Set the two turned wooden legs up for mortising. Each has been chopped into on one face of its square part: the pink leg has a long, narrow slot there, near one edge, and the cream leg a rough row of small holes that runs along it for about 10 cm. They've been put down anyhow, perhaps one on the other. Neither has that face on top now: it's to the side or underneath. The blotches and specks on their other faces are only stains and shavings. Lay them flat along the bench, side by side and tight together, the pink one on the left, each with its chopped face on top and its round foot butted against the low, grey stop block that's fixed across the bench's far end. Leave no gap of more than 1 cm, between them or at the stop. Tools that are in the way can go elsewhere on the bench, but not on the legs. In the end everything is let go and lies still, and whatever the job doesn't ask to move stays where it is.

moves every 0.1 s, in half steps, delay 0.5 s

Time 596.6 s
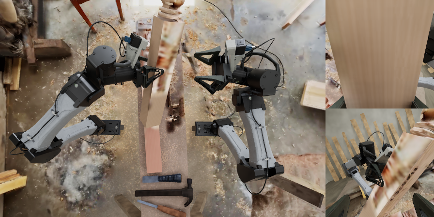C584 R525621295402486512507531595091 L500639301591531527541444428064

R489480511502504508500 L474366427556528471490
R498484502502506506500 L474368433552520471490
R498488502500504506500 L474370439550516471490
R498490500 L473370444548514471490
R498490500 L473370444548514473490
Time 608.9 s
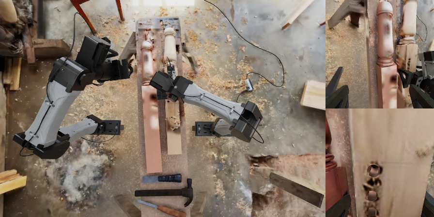C584 R513705295499598521600500506088 L463666306536589529592462503091

R496462500 L517508481498498508500
R488440505502504504500 L534516462495496514500
R499408512501508524500 L554532433496492526500
R509386517499512542500 L559548416496484534500
R529360518500514568500 L563564408500478540500
R537340514505512590500 L559574408503474544500
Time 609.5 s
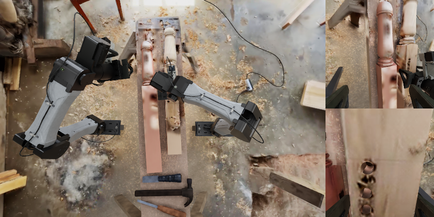C584 R515704294502598520600497506088 L464666305536589529592462503091

R532352506508504606500 L555576411510474539500
R526380494505494608500 L557574410516474535500
R513432483498480592500 L545572419522476527500
R495460478495472582500 L538572430523480521500
R484478473494468566500 L522562459521482511500
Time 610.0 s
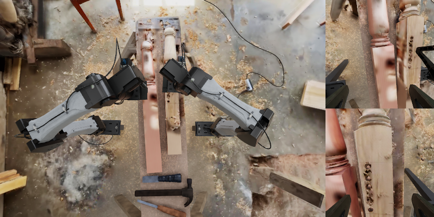C584 R519686299484596523598517496088 L478673285522595524598478498091

R484480469495470554500 L511558479516486505500
R480482467498472536500 L502536500512488503500
R482484467499478524500 L498518504508494506500
R484488471499482516500 L498508506508496506500
R489492477501488512500 L500508506506498506500
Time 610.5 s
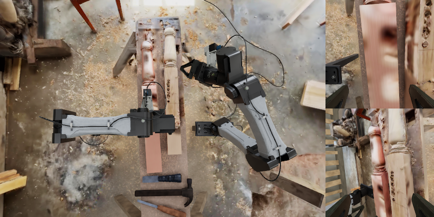C584 R528665307435567536570571494088 L489689264500595530600500502091

R491494481500490508500 L500508506506500506500
R493496482500492508500 L500508506506500506500
R493496486500492506500 L498506504504502506500
R495498490500494504500
R498498496
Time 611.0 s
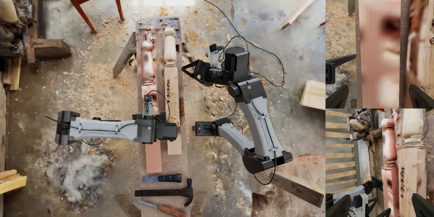C584 R527663305422556529557582498088 L490694262498594533600499508091

hold
hold
hold
L502514500
L504530500
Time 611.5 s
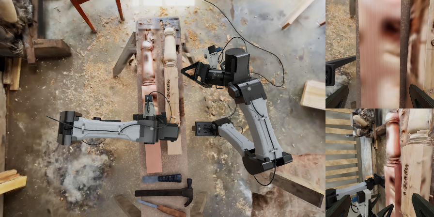C584 R526663303419553526555584500088 L490695263496593536600501508091

L502548500
L500558500
L498552500
L496542500
L498530500
L498522500
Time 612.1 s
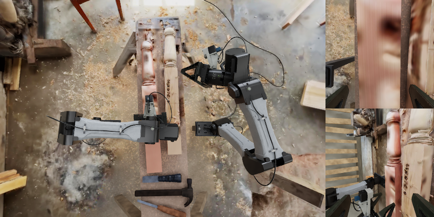C584 R526663303419552526554584501088 L490697263496593536600501508091

L498512500
L498506500
hold
hold
L502502500500500498460
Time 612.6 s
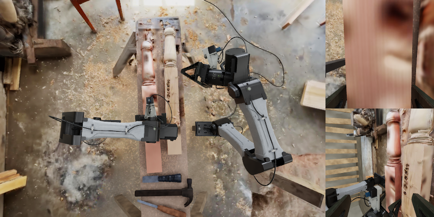C584 R526663303419552526554584501088 L490707263496593536600502508091

L502502500500500498460
L500500500500500500474
L500500500500500500475
L500500500500500500475
L500500500500500500475
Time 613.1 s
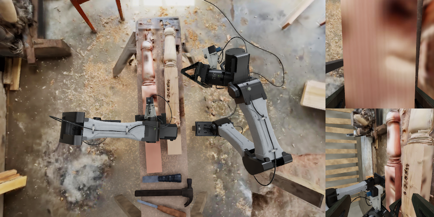C584 R526663303419552526554584501088 L490708263495593536600502507081

R490508501498500508500 L511470513508500494490
R480516499499498518500 L520438525517500489490
R465530488492492531500 L524382539523500483490
R454538473484484541500 L525326553527500476490
R447542455477474545500 L529306584520502459490
R446546443471468546500 L539304614514504441490
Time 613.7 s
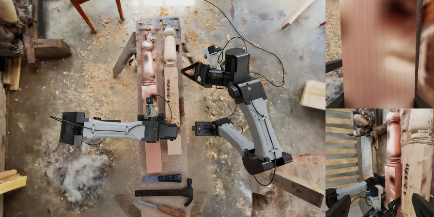C584 R526663303419552526554584501088 L490708263496593536600502507070

R442538441468464536500 L519328619511506445490
R438534442466464526500 L500346602511510455490
R437524458469470514500 L502372564516512463490
R442524471472478504500 L508388538518512467490
R463514484480486499500 L514392525520508467490
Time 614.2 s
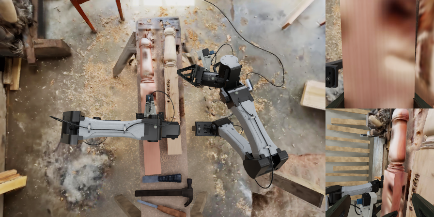C584 R519670304409532525535593509088 L490697265494594533600504507070

R479506491488492501500 L516390525522502465490
R490496497494496500500 L514390531524498464490
R490494495494496500500 L514388533526496464490
R490494495496496500500 L512394533526496464490
R490494497 L510408529524496470490
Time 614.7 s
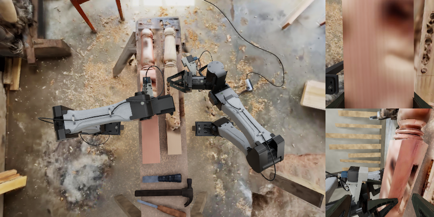C584 R508675298402521506521598502088 L489690277501596527600498505070

R492494498 L506434526519496479490
R494492500 L505462518513498489490
R496488500 L505486512506498496490
R498490502 L504498506
R500496500 L506500502
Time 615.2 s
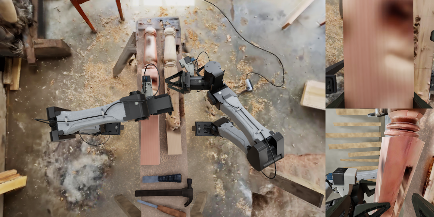C584 R507676297402521504521598500088 L490683278510595529599489503070

L506500502
L506500502
L506500502
L504502500
L504502500
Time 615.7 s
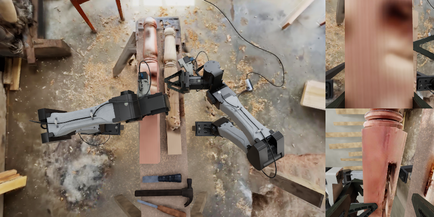C584 R506675297402521503521598499088 L490676280515592536598483503070

L502504500
L502504500
L502504500
L502504498
L502504498
R490506495490502499500
R477512491480504497500
R468514496482504497500
R466514506486508499500
R467512514492510498500
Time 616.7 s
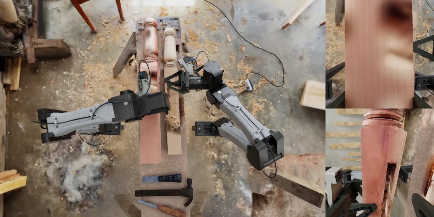C584 R506675297402521503521598499088 L491676280516592536598481503070

R469508516496510498500
R465508516498510498500
R459502519500510500500
R461502516500510498500
R467508516498510496500
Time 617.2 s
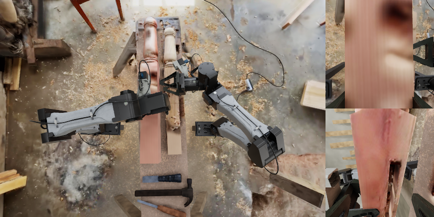C584 R501676294402520498520598493088 L491676280516592535598482503070

R479506515498510498500
R489502517500510500500
R495498516500508500500
R497498512500508500500
R497498512502506500500
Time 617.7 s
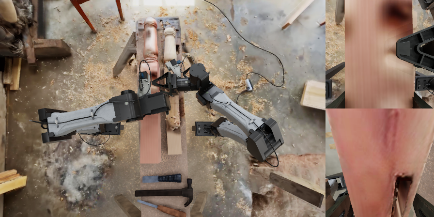C584 R493678294402521498521597492088 L491676280516592535598482503070

R497498512502506500500
R497498510
R498498506
R498498504
hold
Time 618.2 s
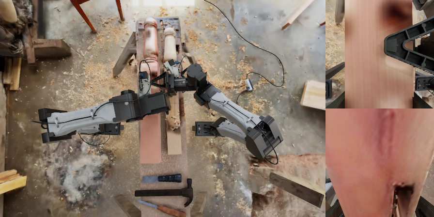C584 R492679295402522499522597490088 L491676280516592535598482503070

hold
hold
hold
R500500498500500500460
R500500498500500500460
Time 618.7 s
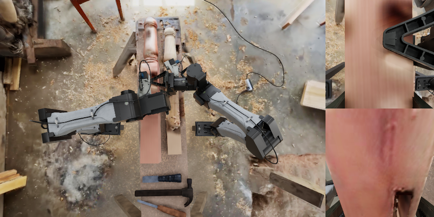C584 R491679296402522502522597490088 L491676280516592535598482503070

R500500498500500500472
R502500498500500500475
R502502498500500500475
R502502498500500500475
R500482496502498504490 L500500500502500500521
R498464494504496508490 L500500500502500500521
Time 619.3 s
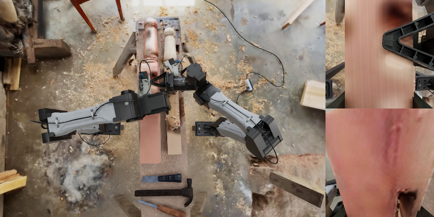C584 R491678296402522502521597491065 L491676280516592535598482503070

R497432490511492517490 L495478488500500500517
R493376484520486533490 L484480463489502509500
R493348476524482539490 L461472458479504511500
R492336468527478542490 L446474463473502510500
R494342466524476539490 L416514497464500504500
